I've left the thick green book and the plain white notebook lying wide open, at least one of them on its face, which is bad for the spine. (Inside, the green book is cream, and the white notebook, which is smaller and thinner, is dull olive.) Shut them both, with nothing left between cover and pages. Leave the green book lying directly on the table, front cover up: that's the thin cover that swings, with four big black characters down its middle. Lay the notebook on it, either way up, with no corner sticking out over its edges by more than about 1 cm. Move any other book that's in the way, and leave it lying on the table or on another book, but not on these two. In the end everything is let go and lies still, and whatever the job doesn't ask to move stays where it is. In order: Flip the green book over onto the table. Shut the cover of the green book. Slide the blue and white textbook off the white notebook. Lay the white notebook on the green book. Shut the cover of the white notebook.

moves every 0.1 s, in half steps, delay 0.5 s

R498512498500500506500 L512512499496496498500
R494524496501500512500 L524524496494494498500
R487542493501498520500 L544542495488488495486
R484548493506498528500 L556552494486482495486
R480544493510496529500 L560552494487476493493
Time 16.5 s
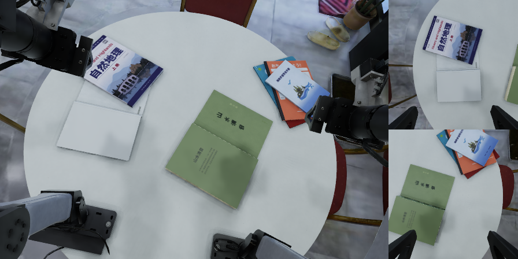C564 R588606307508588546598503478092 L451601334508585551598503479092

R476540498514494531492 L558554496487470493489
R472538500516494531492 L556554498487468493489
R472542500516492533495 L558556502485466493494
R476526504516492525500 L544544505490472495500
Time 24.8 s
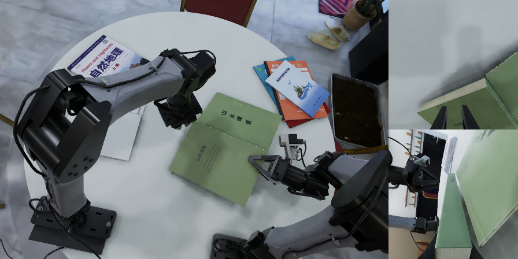C564 R561659301416526547534594508022 L513659326513599498590489541020

R504476504 L468460508512504503500
R500480502500504506490 L470460508512504503500
R498484502498504506490 L470460508512502503500
R496488500497504508490 L474464506510502503500
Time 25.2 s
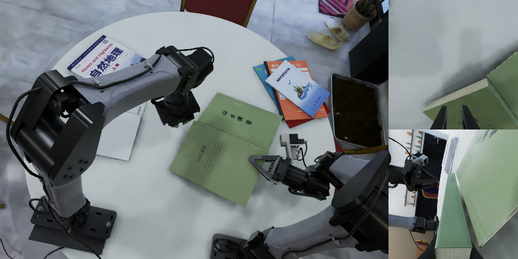C564 R562658301416526547535593510022 L511657327512599500591489539020

R496490500497504508490 L482474503508502501500
R496490500495504508490 L492488501
R496492502495504508490
R496492502495504508490
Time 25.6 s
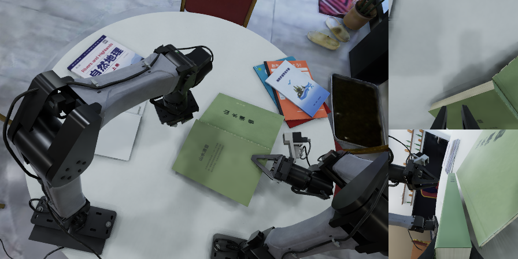C564 R563657301416526548537592513022 L510656327511599501592489538020

R496492502495504508490
R496492502497504508490
R498494502496502506490
R498494502496502506490
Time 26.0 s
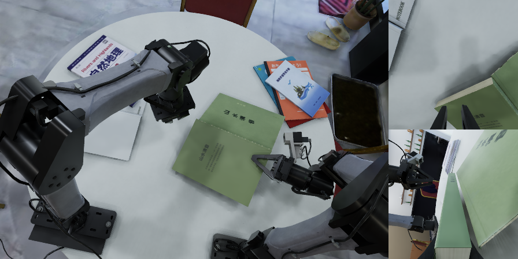C564 R563656301416527548537592514022 L507652328510599505592489536020

R498496502496502506490
R498496500496502506490
R498496500
hold
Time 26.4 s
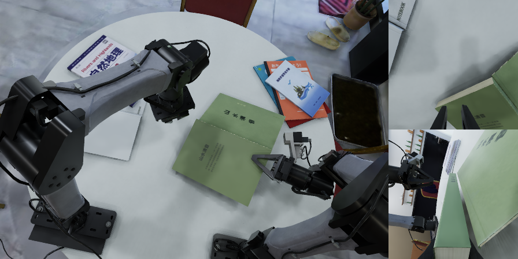C564 R563656301416526548536592513022 L507652328510599505592489536020

hold
hold
hold
hold
hold
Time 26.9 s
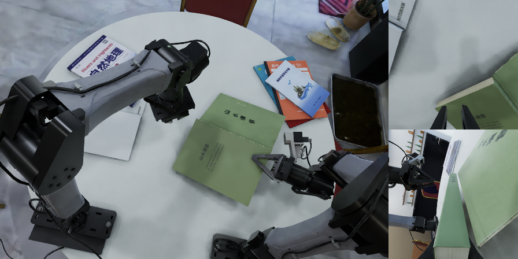C564 R563656302416526548536593513022 L507652328510599505592489536020

hold
R498496502504500498490 L490504507500502500505
R498490502508502493490 L479508511500508500505
R499476508517504487490 L454512525502516502510
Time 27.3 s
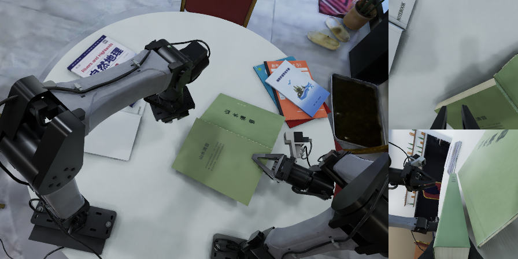C564 R563655302416525549534593512022 L507652328510599505592489536020

R501464510527506480490 L432518531502526504508
R499464512529506478490 L439518524502526504500
R501468514532508476490 L438512526504532502508
R501474518534510474490 L436508528506536502508
R503476520534510474490 L438506528506536502500
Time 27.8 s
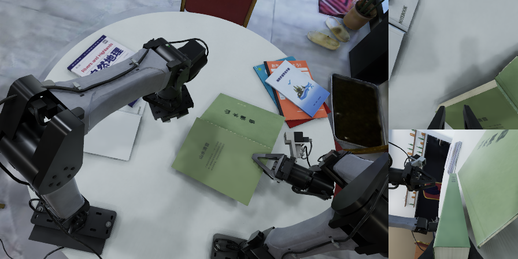C564 R563654302416525549534593512022 L505652329510599506593489536026

R508474528538512471490 L430508531506538502508
R512470535540514469490 L430508531506540504508
R513472539542514469490 L434510526504538504505
R515468545544516467490 L430510529504540504508
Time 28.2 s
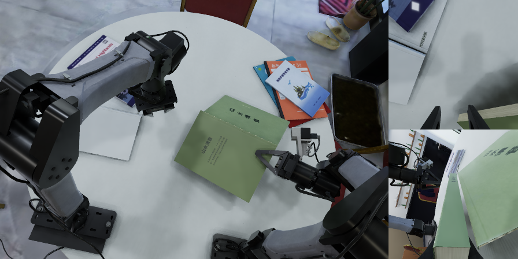C564 R563648303421527555543588520022 L494655335508600505596491526039

R522466553546518465490 L428514531504542506508
R524464555546516465490 L432516529504538506500
R528458562549516459490 L430520533502540506508
R533456570551518452490 L428526537502540506508
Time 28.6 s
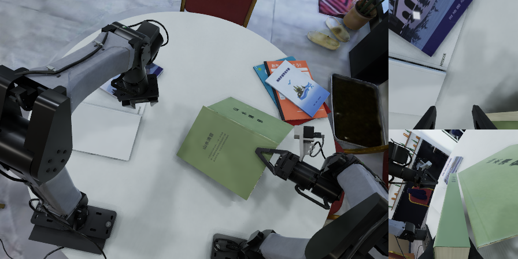C564 R562644304427531561554581524022 L482655341508599506599491513047

R535456568551518450490 L432528537503538508505
R537450574553522446490 L431530543505538508508
R542446581554524438490 L433530547506540506508
R544444581556526436490 L437528546506538506500
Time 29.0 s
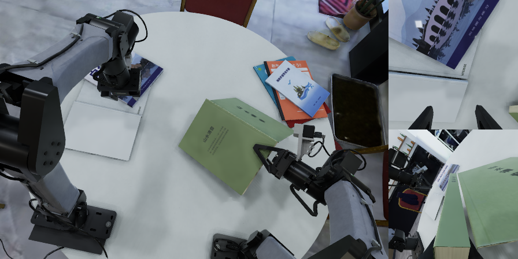C564 R561642306434531568561576524022 L471655345508599508600492498058

R550442589557532428490 L435540546504540506508
R559444596559540422490 L437548546505542508508
R564444594557542420490 L449546542504538506505
R571448601559550416490 L456554535506538506507
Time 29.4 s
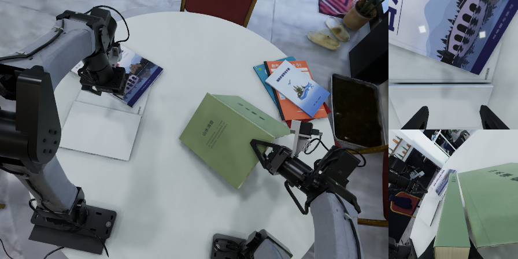C564 R558642309438532572566571524022 L460659349507599508598494483069

R577450609558560410490 L462558535506540506507
R582454621558566402490 L474560526504534506506
R595460606552568412490 L483554513500524504500
R604464611550576410490 L490552505498518504500
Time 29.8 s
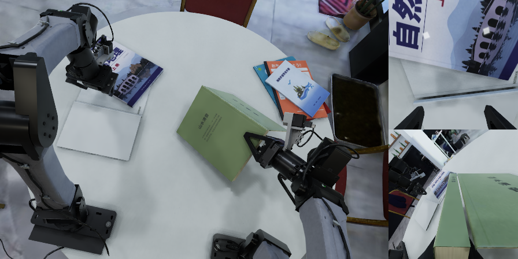C564 R553639314440533573571563530022 L450664354506599508595497469077

R613468601547576419490 L494542500498512502500
R618468590543574423490 L494538496496508502500
R622470582541572429490 L496534494494506500500
R616472592541576421490 L495532492494504500500
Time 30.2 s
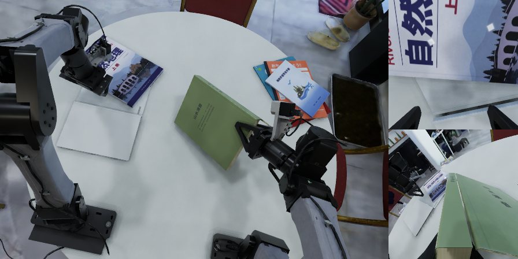C564 R548636320444534576579549537022 L446669358506599512589500455085

R618474586537576425490 L495532490492502501500
R613476597536580415490 L495532490492502501500
R605478605536584407490 L495528490492502501500
R598482614535588397490 L498516494
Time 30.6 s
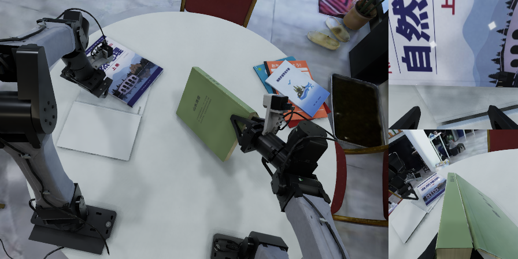C564 R546635324449533579584539538022 L446671358506599513587501452085

R588486618533590390490 L498504498
R576492621530590380490
R500500500500500500490 L500500500
R500500500500500500490
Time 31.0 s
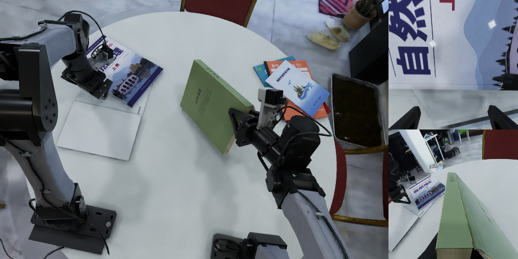C564 R545634328455533583589529536022 L445674358506599510587500451085

R519506489498504506490
R512494505510508495490
R511486511516508493490
R511484515518508493490
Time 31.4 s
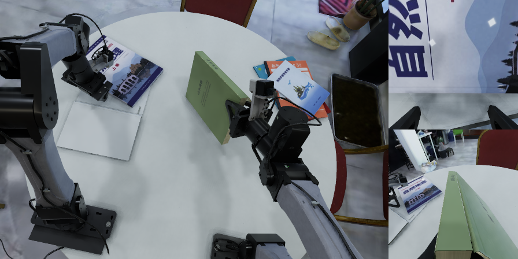C564 R540633334460536584592517536022 L445675358506599510587500450085

R511482515518510493490
R511480517520510493490
R511482517518510493490
R511480517518510493490
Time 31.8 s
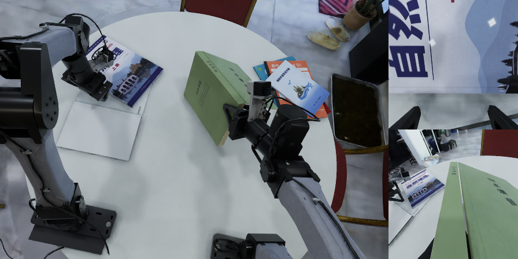C564 R542636331457540581590525536022 L445675358505599510587500450085

R513480519518510493490
R515480519516508495490
R515478519516508495490
R515478519514508495490
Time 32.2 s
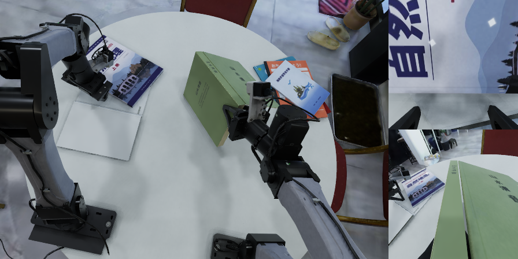C564 R542637331457540581590525536022 L445675358505599510587500450085

R515478519514508495490
R513476517514508495490
R513478517514508495490
R513478517512508495490
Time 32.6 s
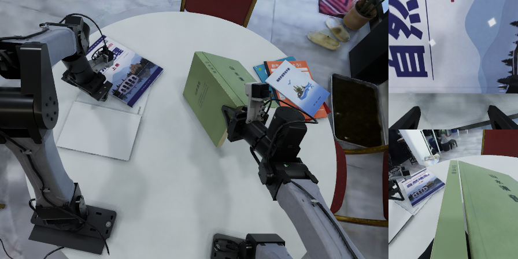C564 R541637330457540581590524536022 L445675358505599510587500450085

R513478517512506497490
R513476515512506497490
R511476513510504497490
R509476509510504497490
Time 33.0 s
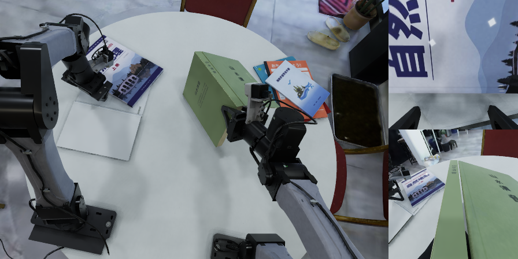C564 R541637331457539581590524536022 L445675358505599510587500450085

R507478510510502497490
R505478508510500497490
R500478506508498499490
R498478504508498501490
